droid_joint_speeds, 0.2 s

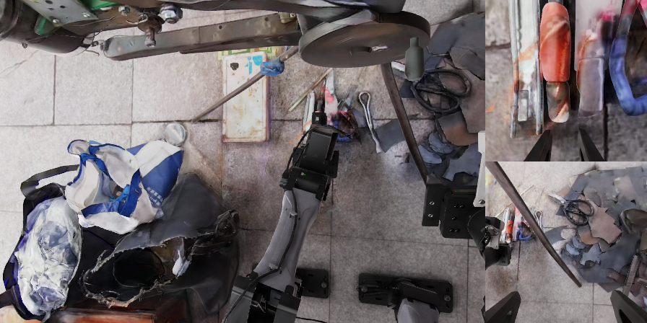R joints -12 76 99 -84 -7 -11, 276 -173 309, 49 2 -87, 1 -100 -2, 92. L joints -16 97 53 -30 -4 -10, 329 62 15, 28 1 -96, -9 -100 -4, 27. Camera 300 -1 855, 1 30 -96, 0 -96 -30

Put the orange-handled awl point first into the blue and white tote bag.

[0.00, 0.00, 0.00, 0.00, 0.00, 0.00, 0.00, 0.03, 0.02, 0.02, 0.01, 0.04, 0.01, 0.71]
